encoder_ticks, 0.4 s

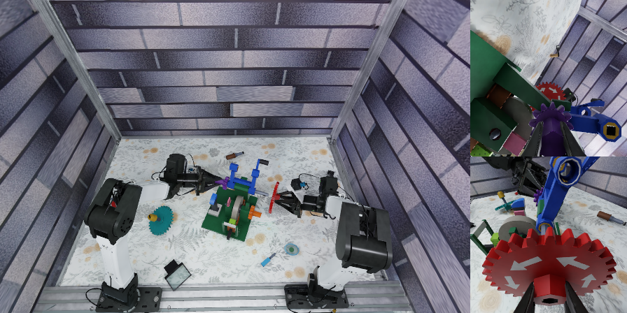R joints -13 93 40 -16 -71 -63, 308 -216 120, 34 89 -30, 92 -38 -8, 30. L joints -18 114 61 21 58 -91, 390 24 125, 14 -95 -28, 51 -17 84, 20. Camera -115 -36 903, 63 -1 -78, -2 -100 0
1899,3105,2509,1869,1235,1336,30,1841,3342,2740,2292,2712,1014,20

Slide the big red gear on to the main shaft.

1903,3104,2497,1898,1202,1331,0,1835,3344,2743,2293,2724,1016,0
